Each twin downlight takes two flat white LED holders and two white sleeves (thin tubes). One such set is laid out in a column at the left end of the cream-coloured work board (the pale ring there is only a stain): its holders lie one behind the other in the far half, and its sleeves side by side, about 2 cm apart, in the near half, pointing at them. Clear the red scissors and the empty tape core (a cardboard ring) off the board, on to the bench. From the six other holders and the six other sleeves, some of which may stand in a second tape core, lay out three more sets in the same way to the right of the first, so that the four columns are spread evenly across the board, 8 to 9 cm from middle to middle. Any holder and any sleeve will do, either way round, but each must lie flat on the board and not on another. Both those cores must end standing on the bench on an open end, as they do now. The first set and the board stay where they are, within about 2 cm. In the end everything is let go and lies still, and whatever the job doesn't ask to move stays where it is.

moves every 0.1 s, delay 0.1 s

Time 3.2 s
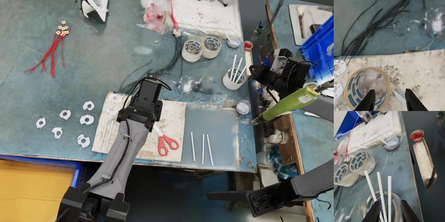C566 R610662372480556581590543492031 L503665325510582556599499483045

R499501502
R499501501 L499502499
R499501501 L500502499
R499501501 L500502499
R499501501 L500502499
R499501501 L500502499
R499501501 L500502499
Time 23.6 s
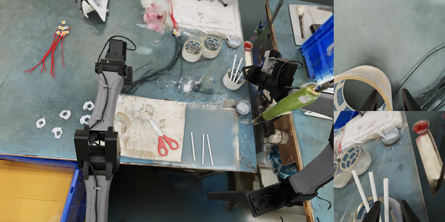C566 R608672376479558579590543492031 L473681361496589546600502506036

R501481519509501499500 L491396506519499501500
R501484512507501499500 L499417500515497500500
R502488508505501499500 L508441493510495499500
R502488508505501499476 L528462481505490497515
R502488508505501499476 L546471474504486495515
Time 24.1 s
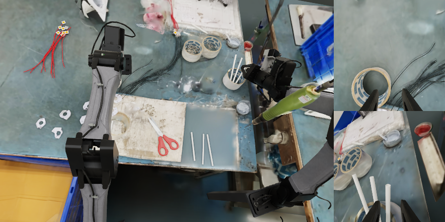C566 R607671378479556580590543493024 L474661362496583555600500508039

R502488508505501499489 L563472462505481494508
R502489508504501499500 L569468457508478494500
R502489508504501499500 L560465449512474494500
R502489508504501499500 L548464446515471493500
R502489507504501499500 L534468440517469493500
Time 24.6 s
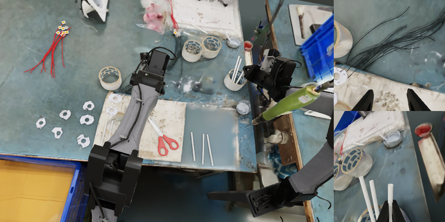C566 R607671378479556580590543493005 L503667340493588547598496521050

R502489508504501499500 L527471438518468493500
R502490507504501499500 L517476443519470493500
R502489507504501499500 L510481449519473494500
R502490507504501499500 L499494464515477497500
R502490507504501499500 L492506476511480500500
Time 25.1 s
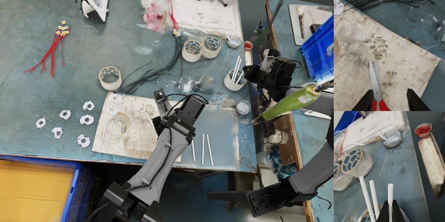C566 R607671378479556580590543493005 L517670311485585550590491543050

R502490507504501499500 L489510491507485503500
R502490507504501499500 L487513498504489505500
R502490507504501499500 L488515502502492506500
R502490507504501499500 L487520500499494508500
R501491506503500499500 L487516499499495508500
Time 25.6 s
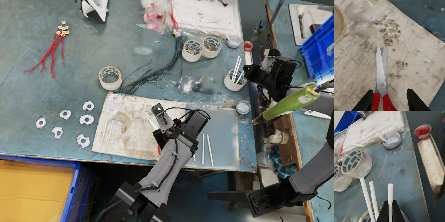C566 R608670379480555581590543493005 L517679305478585547584493553050

R500494504 L488509499501496507500
R500497501 L488505500502496506500
L488504500502496506500
L487507499501496507500
L487509498500497508500
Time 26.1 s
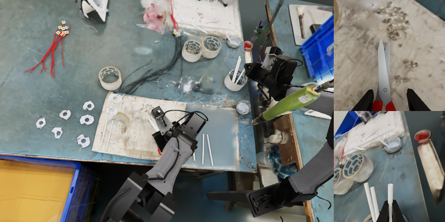C566 R608669380481554582590543493005 L517684304476586545584496554050

L486513496499497508500
L485517495497497508500
L486517495497496507500
L487516495496497505500
L487516495496497504500
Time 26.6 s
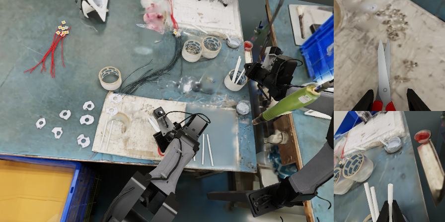C566 R608669380481554582590542494005 L517684305472584547585498553050

L487516495496497504500
L488516494496497504500
L487516495496497504500
L487516495496497504500
L487516495496497504500
L494481498503497499500
L500446501509497493500
L505435490508497494500
L510425480506496496500
L510430470503496499500
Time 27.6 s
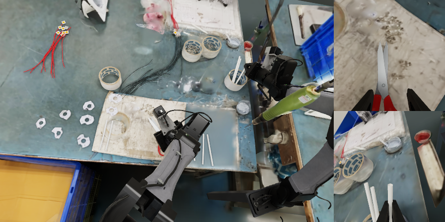C566 R608669380481554582590542494005 L519674304476583550584491554050

L508439463500497502500
L496463465496496507500
L488478471494495510500
L484484482496495508500
L484486489499495507500
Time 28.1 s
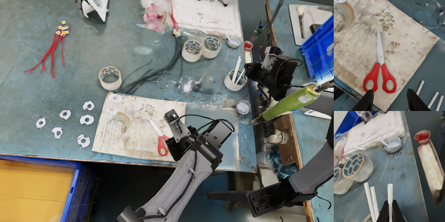C566 R608669380481554582590542494005 L526664294477585547585494553050

L485488494500496506500
L487487496501496505500
L488487497502497505500
L489486498502497505500
L489486498502497505500
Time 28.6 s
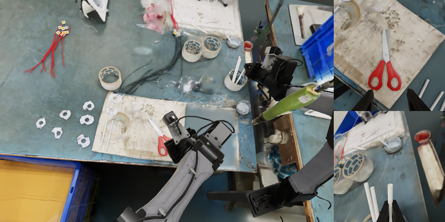C566 R608669380481554582590542494005 L524664292474586545584497555050

L490486498502497505500
L490486499502498505500
L490487499502498505500
L490487499502498505500
L490487499502498505500
L490487499502498505500
L490487499502498505500
L490487499502498505500
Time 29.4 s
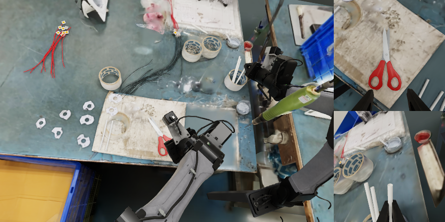C566 R608669380481554582590542494005 L524664292474586544583497555050

L490488499502498504500
L491491499502498503500
L494493499502499502500
L496493500
L497494500
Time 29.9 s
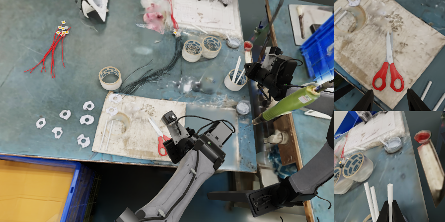C566 R608669380481554582590542494005 L523663292471585544583499556050

L497494499
L497494499
L497494499
L497494499
L497494499
L497494499
L498495499
L498495499
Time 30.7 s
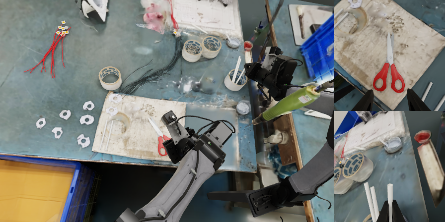C566 R608669380481554582590542494005 L522662292470584545583500556050

L499496499
L499496499
L496514506499500501500
L492532512497500503500
L484542527500500501500
L477552539503501499500
L475551540504501499500
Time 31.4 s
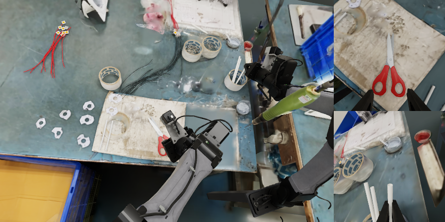C566 R608669380480554582590542494005 L519669296468584545582500557050

L482544535504503499500
L496535524502504499500
L501530515500504500500
L500529508498503501500
L497529504497502502500
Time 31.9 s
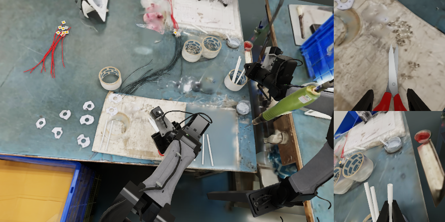C566 R608669380480554582590542494005 L514677303468582547582499557050

L495531502496502503500
L494532501495502503500
L494532500494501503500
L493532499494501503500
L494527500495501502500
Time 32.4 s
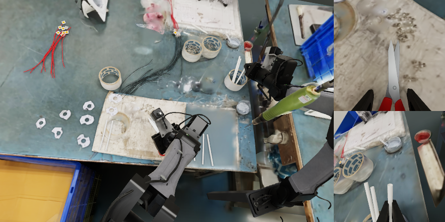C566 R608669380480554582590542494005 L514683302466583544583504556050

L495521501497501501500
L495520501497501501500
L495520501497501501500
L495520501497501501500
L495520501497501501500
L495520501497501501500
L495519500497501501500
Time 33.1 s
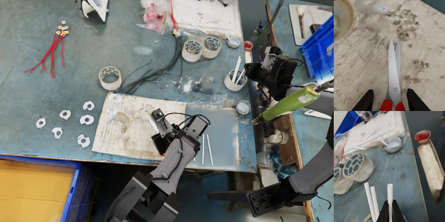C566 R608669380480554582590542494005 L514684303466583545583504556050

L494519499496501501500
L494519497495500501500
L494519496495500501500
L494519495495500501500
L494519495495500501500
L501483499502500496500
L507447503509500490500
L514436491507500491500
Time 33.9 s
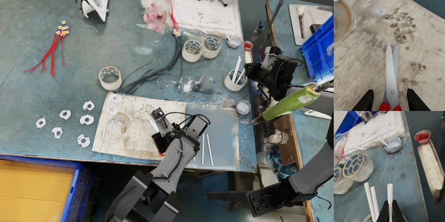C566 R608669380480554582590542494005 L514683304467582547583502555050

L520428481505500492500
L521436470501500495500
L522448463498500498500
L512470464494499502500
L504484471493498504500
